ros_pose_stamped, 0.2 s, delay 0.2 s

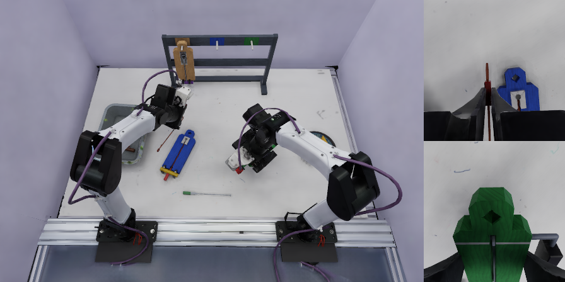R 258 -136 101, 4 23 -97, 73 65 18, 72. L 396 145 77, 54 -28 -79, -49 -87 -2, 8. Camera -148 8 966, 46 1 -89, 0 -100 -1
right_pose: {position: {x: 0.2580, y: -0.1364, z: 0.1006}, orientation: {x: -0.400, y: -0.909, z: -0.114, w: 0.030}}
right_gripper: {position: 0.0719}
left_pose: {position: {x: 0.3963, y: 0.1453, z: 0.0774}, orientation: {x: 0.914, y: -0.243, z: 0.316, w: 0.071}}
left_gripper: {position: 0.0076}

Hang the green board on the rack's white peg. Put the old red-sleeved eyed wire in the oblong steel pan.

right_pose: {position: {x: 0.2893, y: -0.1271, z: 0.1321}, orientation: {x: -0.471, y: -0.854, z: -0.221, w: 0.015}}
right_gripper: {position: 0.0311}
left_pose: {position: {x: 0.3816, y: 0.2029, z: 0.0864}, orientation: {x: 0.914, y: -0.248, z: 0.312, w: 0.077}}
left_gripper: {position: 0.0000}
